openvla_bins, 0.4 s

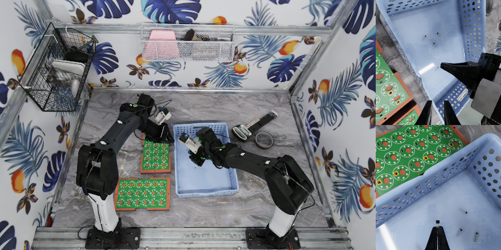R 12 120 1001, -52 10 85, 52 -75 41, 2. L -74 65 946, 63 47 62, 74 -15 -65, 15. Camera 981, 2 -55 -84

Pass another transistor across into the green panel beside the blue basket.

125 123 123 154 118 110 0 134 131 130 132 131 128 44
